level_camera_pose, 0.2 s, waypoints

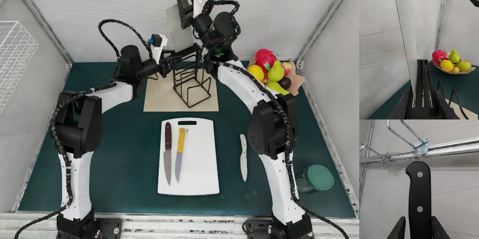R 0 298 607, -52 -48 71, 84 -14 52, 33. L -26 508 574, 85 1 52, 52 0 -85, 32. Camera 712, -3 87 50, 100 3 0
R500575402448452571584486552033 L493627394585501552552500415032

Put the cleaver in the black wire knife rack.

R501575402449452571584487552000 L493627394585501552552500415000
